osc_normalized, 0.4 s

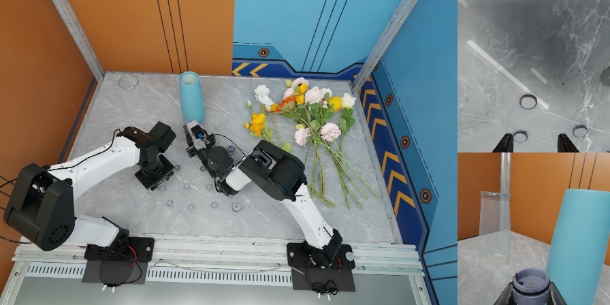R 375 123 127, 80 58 16, 57 -82 12, 25. L 201 202 57, 3 -2 -100, 72 -70 4, 37. Camera -139 -12 837, 51 0 -86, 3 -100 2

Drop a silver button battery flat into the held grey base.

[0.000, 0.000, 0.000, 0.000, 0.000, 0.000, 1.00, 0.009, 0.003, -0.007, 0.000, 0.000, 0.000, 0.18]
